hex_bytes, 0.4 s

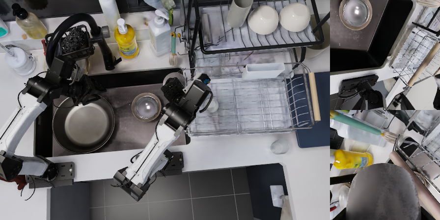R 23 971 337, -15 70 70, 58 63 -51, 72. L -253 1015 333, 65 75 10, 64 -61 47, 40. Camera 1447, -1 97 26, 100 2 0

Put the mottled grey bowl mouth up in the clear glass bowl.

5305E682AC547D760BAAC6A79F341D5D369386078D
